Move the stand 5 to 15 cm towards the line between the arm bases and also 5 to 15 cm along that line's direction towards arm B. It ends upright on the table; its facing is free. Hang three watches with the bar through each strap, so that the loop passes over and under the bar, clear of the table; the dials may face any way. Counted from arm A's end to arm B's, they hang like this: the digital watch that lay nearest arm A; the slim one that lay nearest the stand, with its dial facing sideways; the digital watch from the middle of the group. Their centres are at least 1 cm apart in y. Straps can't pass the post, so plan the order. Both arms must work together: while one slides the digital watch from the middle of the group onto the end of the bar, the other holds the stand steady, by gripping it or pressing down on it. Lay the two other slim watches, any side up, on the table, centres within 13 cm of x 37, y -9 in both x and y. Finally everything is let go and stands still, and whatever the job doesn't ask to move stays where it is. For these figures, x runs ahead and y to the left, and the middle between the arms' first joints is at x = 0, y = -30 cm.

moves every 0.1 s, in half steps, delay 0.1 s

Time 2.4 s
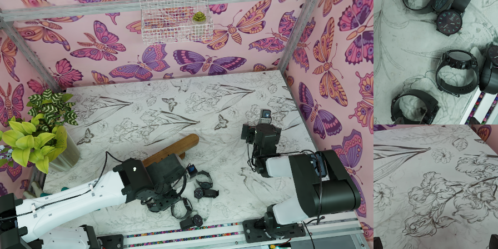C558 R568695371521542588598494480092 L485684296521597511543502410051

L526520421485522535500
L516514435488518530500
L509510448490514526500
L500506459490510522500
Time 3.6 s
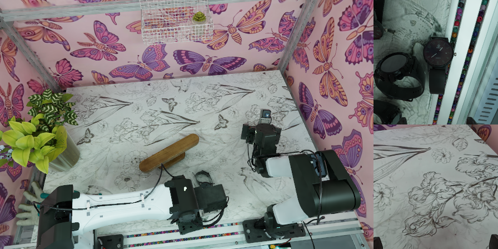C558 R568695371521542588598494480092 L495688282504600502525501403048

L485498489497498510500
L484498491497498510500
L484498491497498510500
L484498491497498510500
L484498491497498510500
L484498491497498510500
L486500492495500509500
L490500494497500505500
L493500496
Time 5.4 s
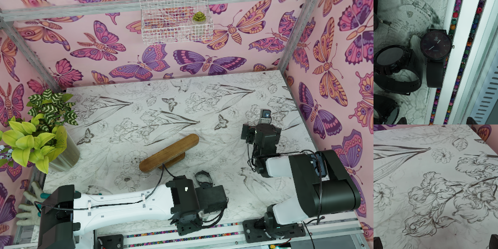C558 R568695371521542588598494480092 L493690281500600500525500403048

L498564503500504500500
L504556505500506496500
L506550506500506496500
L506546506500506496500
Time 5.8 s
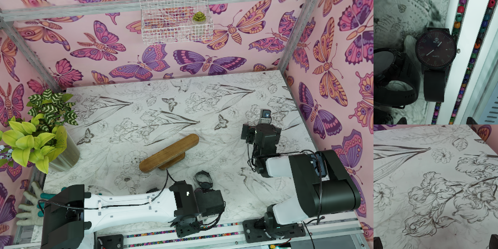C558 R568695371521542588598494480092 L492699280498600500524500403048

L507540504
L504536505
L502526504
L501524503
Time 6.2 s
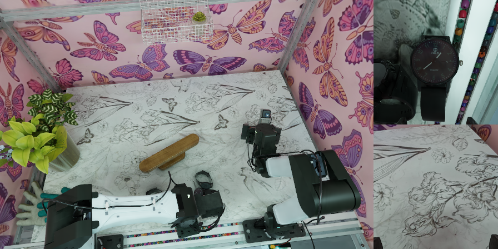C558 R568695371521542588598494480092 L493703280500600500523500403048

L499524502
L496528502
L496532502
L496526502
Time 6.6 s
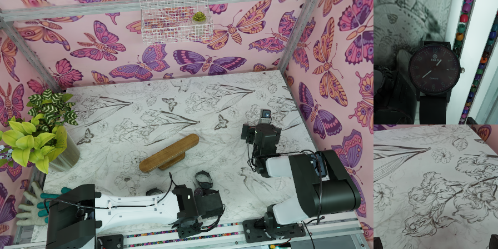C558 R568695371521542588598494480092 L493705280501600500523500403048

L496520502
L496514502
L495512502
L492512502
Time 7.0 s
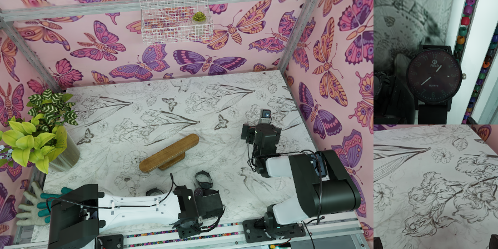C558 R568695371521542588598494480092 L494706280501600500523500403048

L492512502
L492512502
L492512502
L492512502
L493508501
L496504502
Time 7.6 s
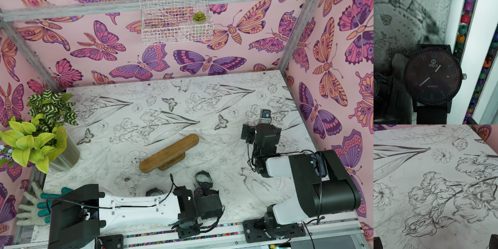C558 R568695371521542588598494480092 L493707280500600500522500402048

hold
hold
L499502502502498501495
L499502502502498501495
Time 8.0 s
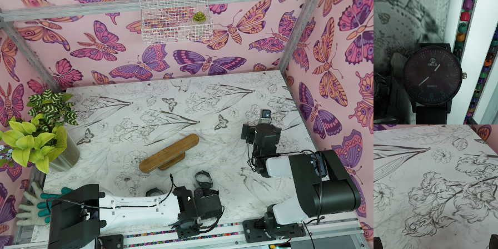C558 R568695371521542588598494480092 L493707280500600500521500402046

L499502502502498501494
L499502502502498501494
L499502502502498501494
L499502502500500500494
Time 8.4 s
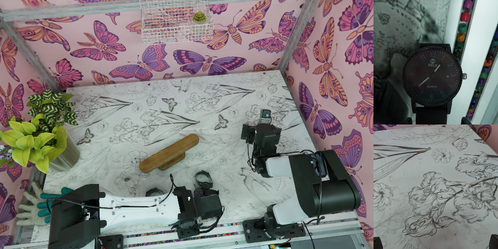C558 R568695371521542588598494480092 L493707280500600500521500402039

L499500502500498500494
L499500502500500500494
L499500502500500500494
L500500500500500500494
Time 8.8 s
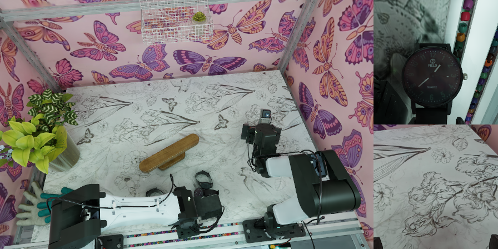C558 R568695371521542588598494480092 L493708280500600500521500402031

L500500500500498500494
L499500502500500500494
L499500502500500500494
L499500502500500500494
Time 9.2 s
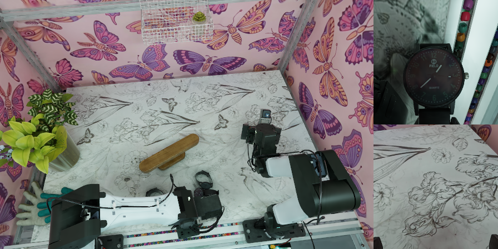C558 R568695371521542588598494480092 L493708280500600500521500402021

L499500502500500500494
L500500500500498500494
L499498502500498500495
L499500502500500500495
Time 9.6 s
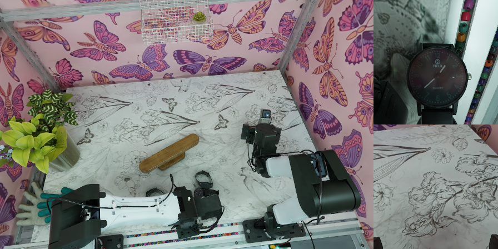C558 R568695371521542588598494480092 L493708280500600500521500402020

L499466502500500500507
L499432502
L498398503
L502374505
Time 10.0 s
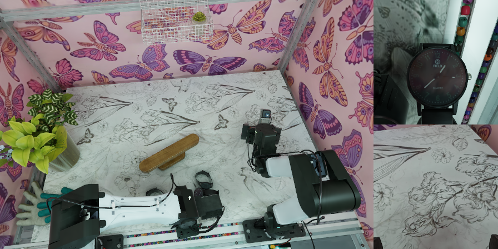C558 R568695371521542588598494480092 L492705280498600499521500402020

L476370518
L447376532501504498500
L409398552499510502500
L390416564501514503500
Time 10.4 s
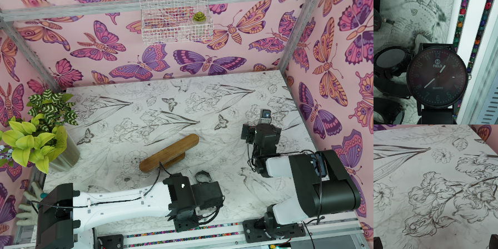C558 R568695371521542588598494480092 L489687285501600500522500403020

L380430570499520502500
L376442568499524502500
L375454567498528503500
L377460566499530502500
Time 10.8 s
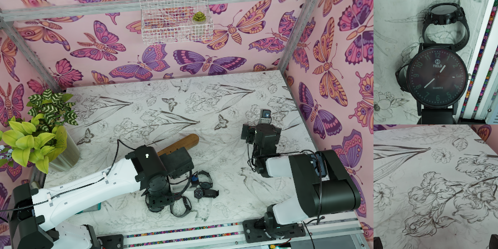C558 R568695371521542588598494480092 L473679298501600500520500402020

L378468564499532502500
L379474563500532500500
L381484564500534500500
L383492565500534500500
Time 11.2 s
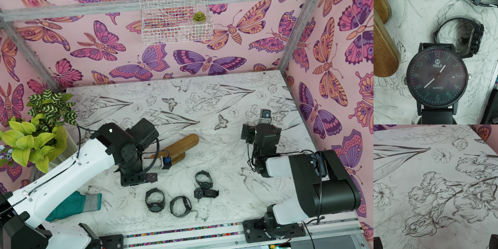C558 R568695371521542588598494480092 L450676314500600499514499401020

L386498567501536498500
L391504567501536498500
L397516573503538499500
L402520580504538498500
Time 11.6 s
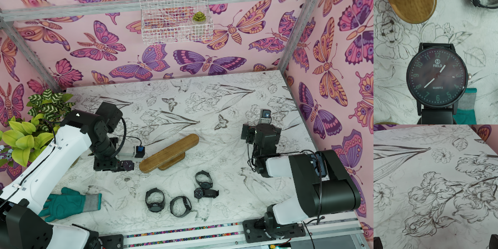C558 R568695371521542588598494480092 L430678324499600497506497400020

L426532570508532498500
L449542558511528497500
L477554537511522497500
L493566521506516497500
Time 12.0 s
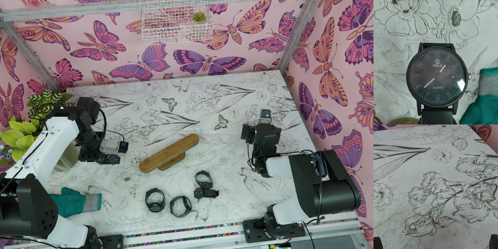C558 R568695371521542588598494480092 L419685332499600498498498400020

L501570514505510498500
L500570516506506497500
L502562517508504498500
L501556519508502498500
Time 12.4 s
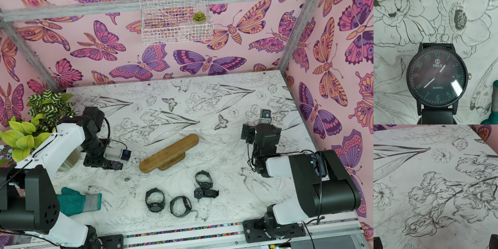C558 R568695371521542588598494480092 L419697332499600497493497400020

L503542520508502498500
L502530517508502498500
L501520514506502497500
L501516510
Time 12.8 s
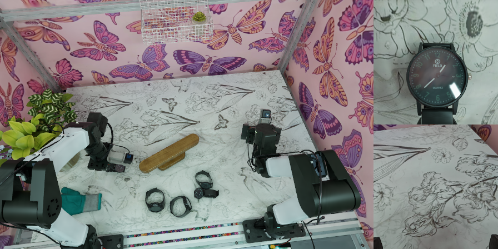C558 R568695371521542588598494480092 L419705333499600499492499400020

L502514508
L502510504
L503504502501500498524
L502500501501500498524
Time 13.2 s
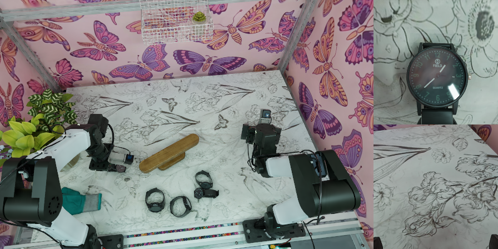C558 R568695371521542588598494480092 L419707334499600500492500400024

L502500501501500498515
hold
hold
hold
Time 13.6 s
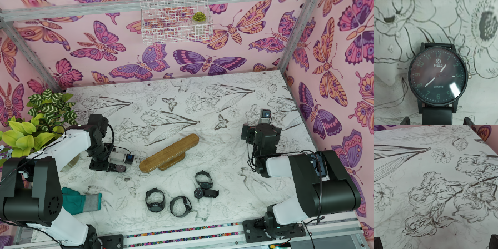C558 R568695371521542588598494480092 L419708334499600501492501400044

L502498497
L502498497
L502498497
L502498497
L502498497
hold
hold
L503496499
L503496499
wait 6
L501496503
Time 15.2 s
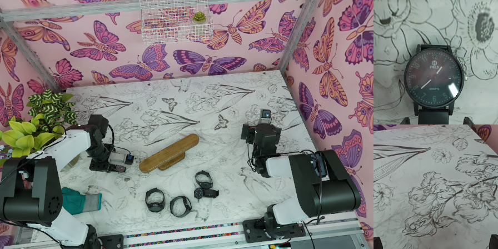C558 R568695371521542588598494480092 L419708334500600500492499400044

L501498503
L500498504
L500498504
L500498504
L500498504
L500496504
L500498504
L500498504
L500498504
L500462504
L500428504
L522398498503500499500
L544388488502500497500
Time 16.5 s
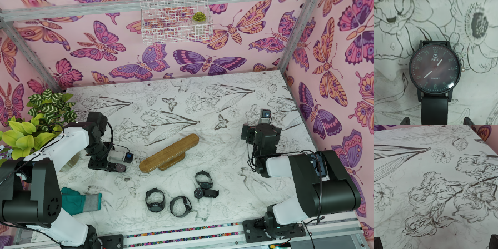C558 R568695371521542588598494480092 L419702335500600500492500400044

L579404462495500493500
L608422447490500490500
L621432440490496490500
L623434445491492488500
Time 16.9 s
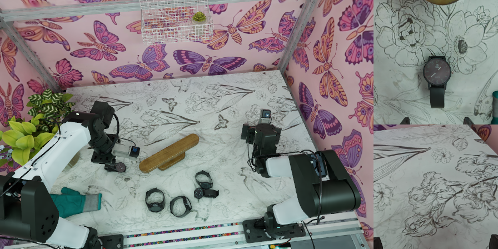C558 R568695371521542588598494480092 L434686331504600502487502401044

L625438449494488487500
L626444452495486488500
L632464450495486488500
L633478451495486488500
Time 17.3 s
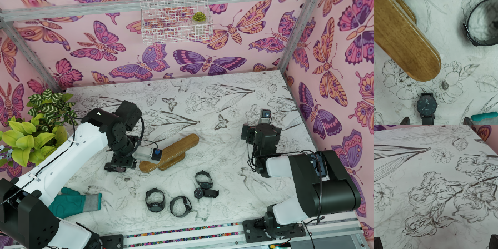C558 R568695371521542588598494480092 L453677324510600501486502401044

L635504457494484487500
L636524462494484487500
L640544469496484486500
L643554475499486486500
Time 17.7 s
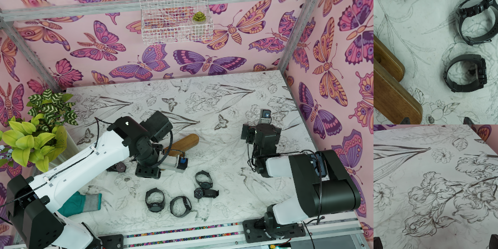C558 R568695371521542588598494480092 L473677315515599497486499401044

L636554483502486485500
L625554486502488485500
L605542493504488484500
L592532497504490484500
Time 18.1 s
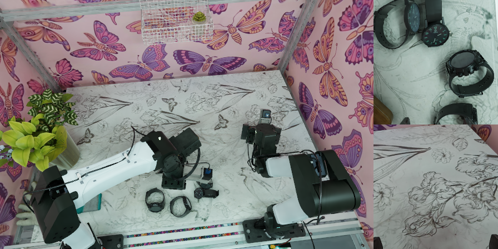C558 R568695371521542588598494480092 L493687308519598496488498401044

L575524501503492486500
L565522502503492490500
L555518504503494490500
L549514503503496490500
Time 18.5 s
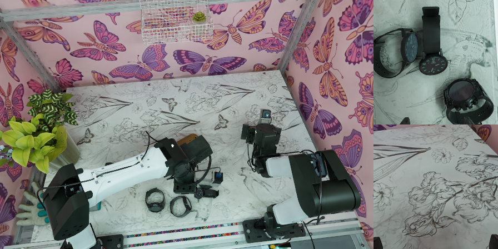C558 R568695371521542588598494480092 L500691307522598496491498400044

L538508506504496493500
L531506506503498495500
L527506506
L522506506
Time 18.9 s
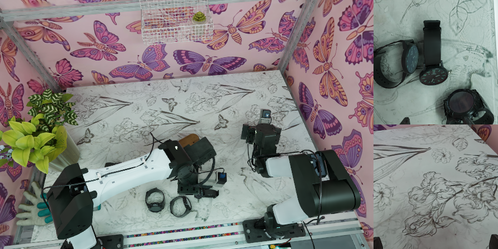C558 R568695371521542588598494480092 L502691307523597496491498400044

L522506506
L523506504
L522506506
L522506506
L523506504
L522506506
L522506506
L522506506
L522506506
L522506506
L519504504
L512502502
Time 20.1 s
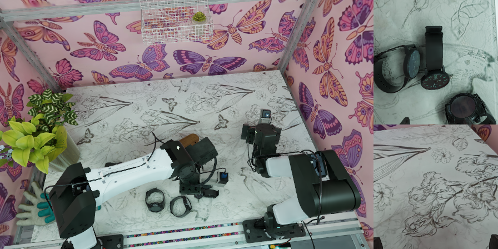C558 R568695371521542588598494480092 L504692307524597497491499400044

L505500503
L503500502
hold
hold
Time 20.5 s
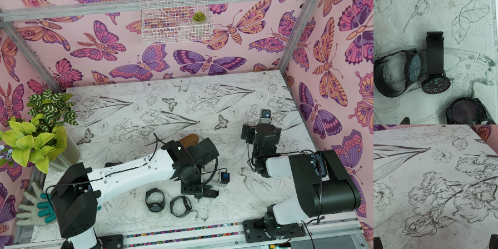C558 R568695371521542588598494480092 L505692307525597497492499400044

hold
L522520498
L543540497
L543542497
L541544500
L534534505
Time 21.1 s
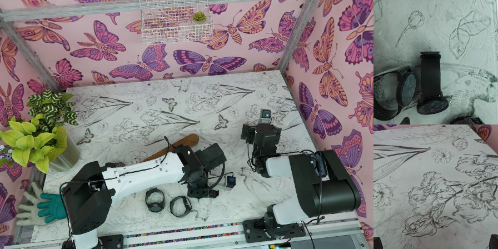C558 R568695371521542588598494480092 L510698305524597496491498400044

L536530509504496498500
L526522508
L517522507
L509520508
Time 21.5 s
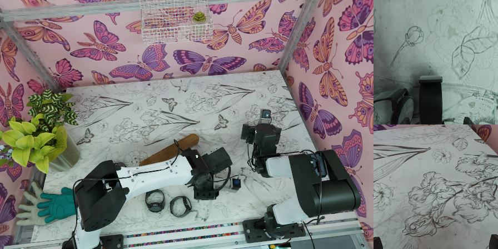C558 R568695371521542588598494480092 L514703305524597496491498400044

L507522508
L503520506
L500522504
L496524502
